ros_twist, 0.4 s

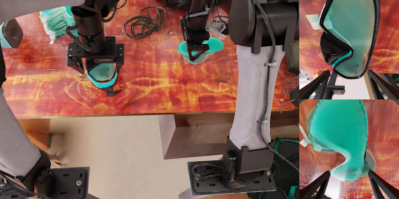R 422 -189 21, -4 1 -100, -100 -5 4, 92. L 290 99 84, -2 2 -100, 2 -100 -2, 92. Camera -81 -2 558, 49 -6 -87, -6 -100 3

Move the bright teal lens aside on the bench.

right_twist: {linear: {x: -0.001, y: -0.001, z: 0.001}, angular: {x: -0.01, y: -0.01, z: 0.01}}
right_gripper: {position: 0.092}
left_twist: {linear: {x: 0.000, y: 0.000, z: 0.000}, angular: {x: 0.00, y: 0.00, z: 0.00}}
left_gripper: {position: 0.092}
